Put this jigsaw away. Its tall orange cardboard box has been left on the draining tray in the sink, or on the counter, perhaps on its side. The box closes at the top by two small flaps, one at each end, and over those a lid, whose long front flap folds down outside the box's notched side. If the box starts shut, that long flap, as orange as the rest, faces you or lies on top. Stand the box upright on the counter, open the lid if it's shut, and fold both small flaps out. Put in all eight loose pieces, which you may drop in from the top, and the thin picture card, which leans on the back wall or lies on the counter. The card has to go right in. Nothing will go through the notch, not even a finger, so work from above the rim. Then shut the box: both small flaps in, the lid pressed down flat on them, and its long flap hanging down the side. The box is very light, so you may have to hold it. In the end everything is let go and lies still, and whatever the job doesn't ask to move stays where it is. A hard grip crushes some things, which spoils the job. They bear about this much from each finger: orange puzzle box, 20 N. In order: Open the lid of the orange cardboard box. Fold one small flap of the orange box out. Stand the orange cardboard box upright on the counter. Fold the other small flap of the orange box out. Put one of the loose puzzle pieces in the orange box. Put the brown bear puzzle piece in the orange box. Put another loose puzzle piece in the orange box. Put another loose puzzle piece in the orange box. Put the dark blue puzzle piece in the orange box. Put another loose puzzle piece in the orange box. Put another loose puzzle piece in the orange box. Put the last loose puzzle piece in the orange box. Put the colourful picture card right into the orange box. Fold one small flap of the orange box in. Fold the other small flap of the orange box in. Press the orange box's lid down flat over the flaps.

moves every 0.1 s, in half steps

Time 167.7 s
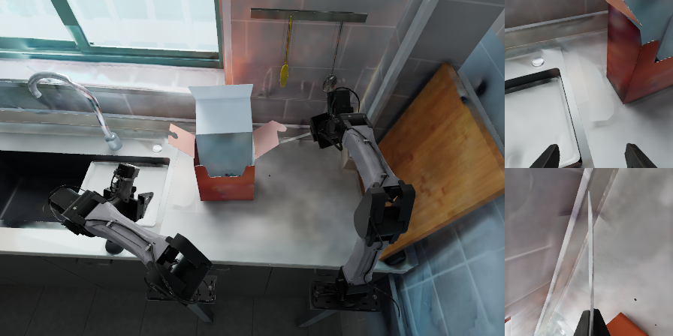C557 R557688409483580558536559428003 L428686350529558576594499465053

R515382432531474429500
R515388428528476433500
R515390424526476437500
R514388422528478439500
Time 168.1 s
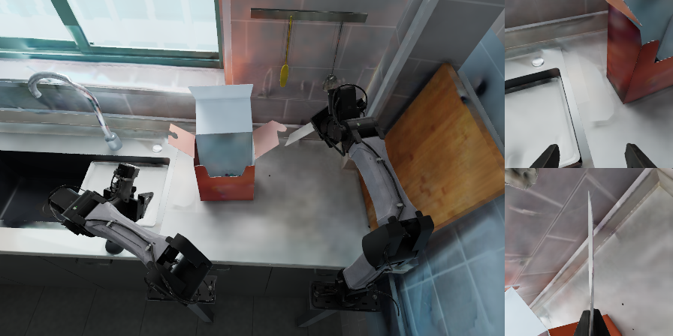C557 R556669400494571570559559445003 L428686350529558576594499465053

R514384420529478443500
R514380418531478447500
R514380414533478449500
R511374410535476450500
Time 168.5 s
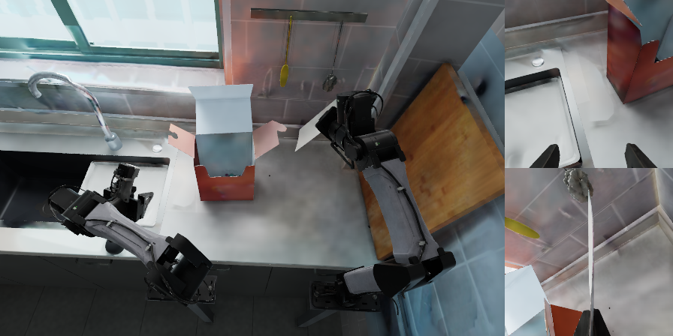C557 R557648385497557582580551468003 L428686350529558576594499465053

R509372407537472450500
R507372405539470450500
R495380406539464450500
R483388409539458448500
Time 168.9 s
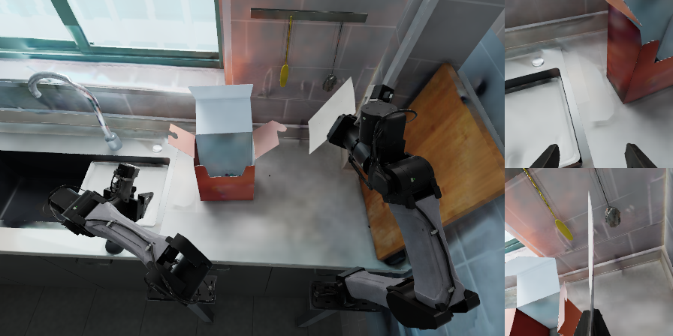C557 R557630370492541591591540491003 L428686350529558576594499465053

R457408434537448448500
R433426456533440449500
R395460496523430451500
R362482526518422456500
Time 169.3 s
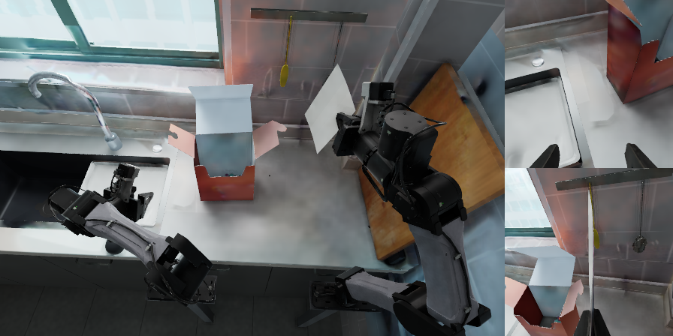C557 R549615360471527592595515526003 L428686350529558576594499465053

R344510551511422465500
R334532571503424474500
R337544578500428484500
R343542576499430494500
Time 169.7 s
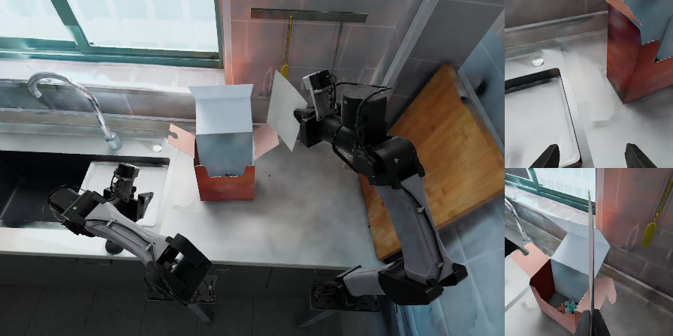C557 R527627372447540574582504557003 L428686350529558576594499465053

R358534566503432506500
R366534565501436512500
R374550571496438519500
R383562578490440521500
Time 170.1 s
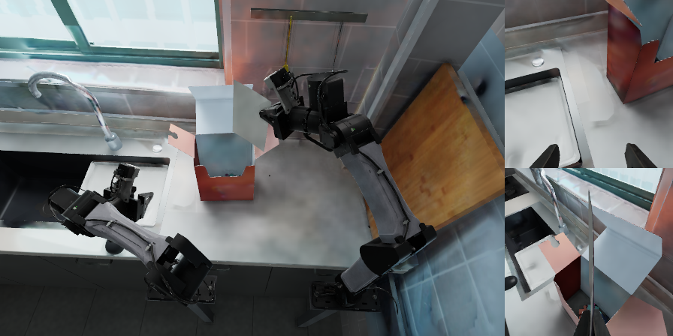C557 R508639382426544551561512578003 L428686350529558576594499465053

R403564578487444527500
R417560573487444531500
R441534552491452533500
R459508536497460532500
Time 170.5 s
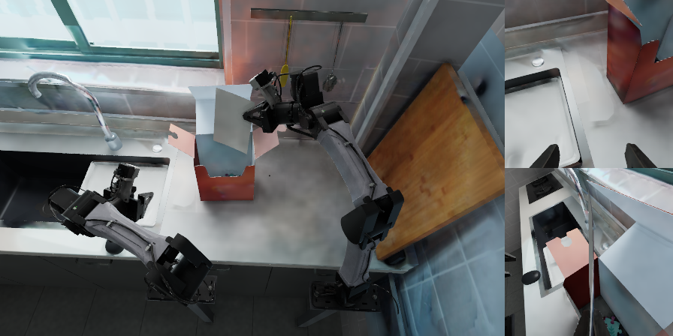C557 R499652393414542530543527586003 L428686350529558576594499465053

R474484517503472526500
R478474506508480519500
R482478506507488513500
R483490510505492510500
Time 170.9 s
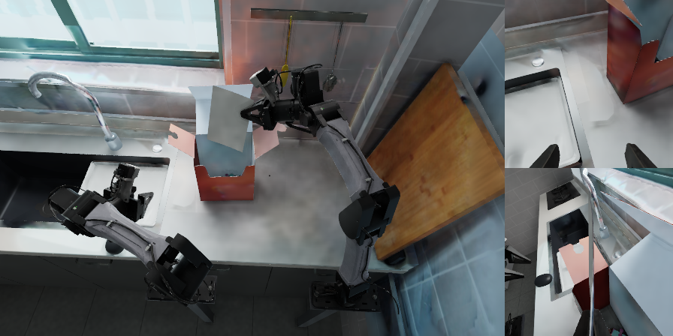C557 R497650393408533521532531590003 L428686350529558576594499465053

R487496511503494506500
R487498513503496506500
R489502513
R493506509
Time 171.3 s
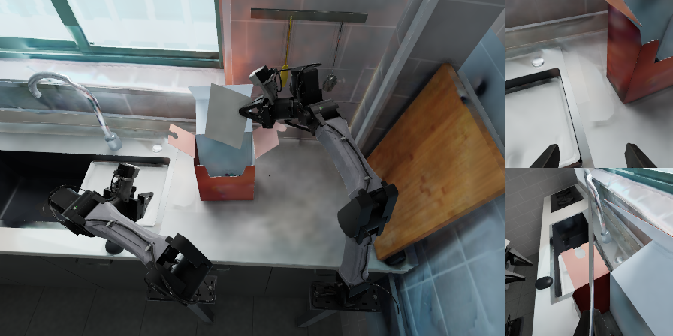C557 R496649394407530520529529591003 L428686350529558576594499465053

R494506505
R498504502
R498504500
R498504500
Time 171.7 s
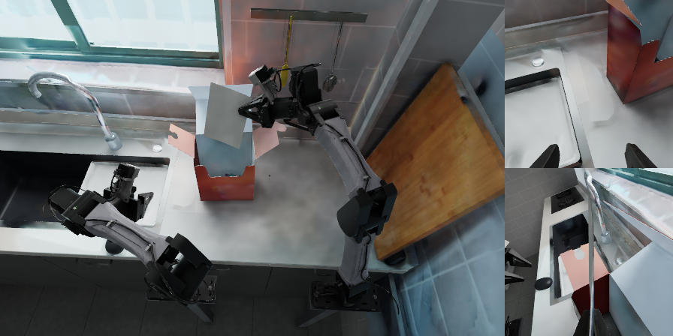C557 R496649395407530520529529591003 L428686350529558576594499465053

R500504500
R500504500
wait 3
R494528501502506496500
R490554501505512491500
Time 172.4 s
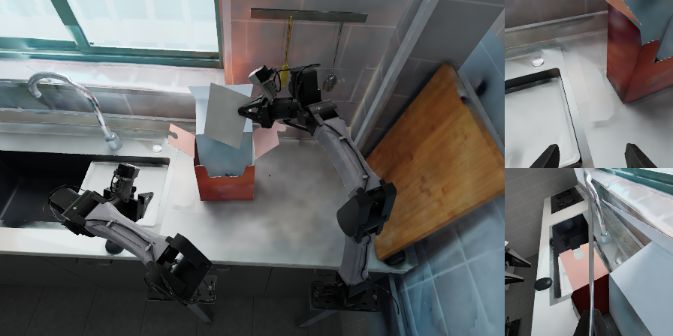C557 R496653396407531520530530591003 L428686350529558576594499465053

R480570506500516480500
R475552507499518468500
R470534499504514463500
R474566497500512458500
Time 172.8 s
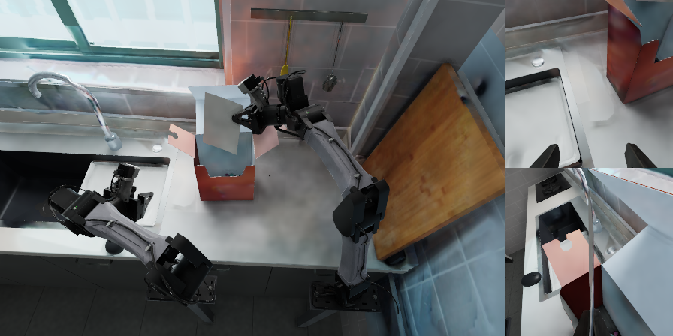C557 R491659396411539524537528589003 L428686350529558576594499465053

R483610490493510452500
R489628487491510449500
R492624481495506450500
R495620474499504450500
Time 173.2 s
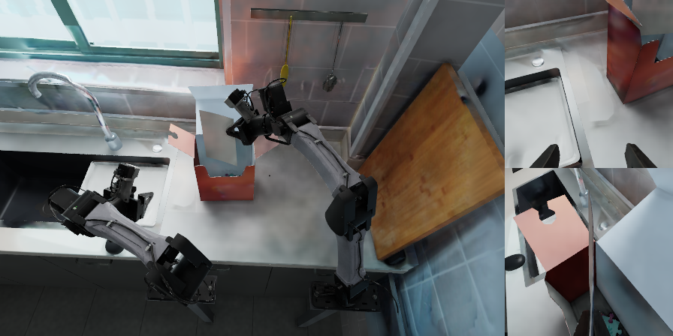C557 R486674394422557526545522587003 L428686350529558576594499465053

R501608474500500456500
R508596475500500462500
R512586479501500466500
R512578479501498468500
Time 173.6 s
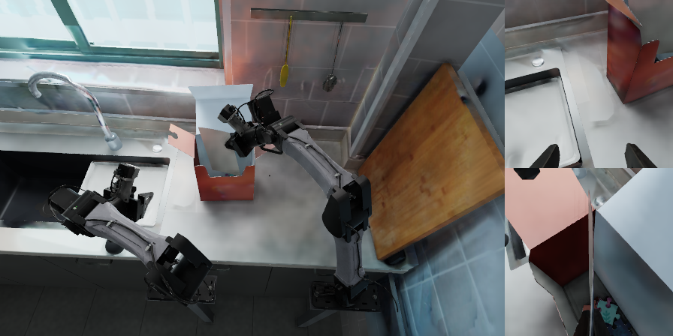C557 R485685391430567525547517587003 L428686350529558576594499465053

R508568477503496470500
R506568475503496472500
R508560477502498476500
R511546485500498480500
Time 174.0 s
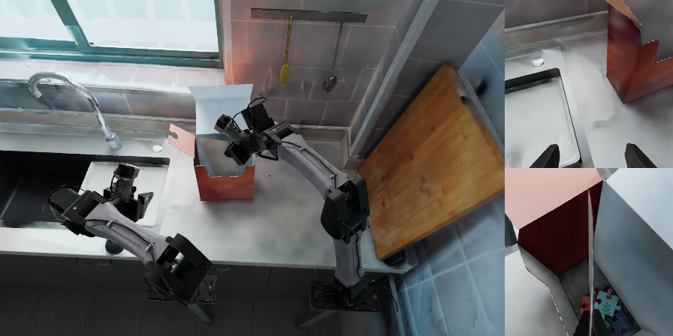C557 R484692389435572524547513587003 L428686350529558576594499465053

R511524493503498486500
R510516495503498488500
R510516495503498490500
R510516495503498490500
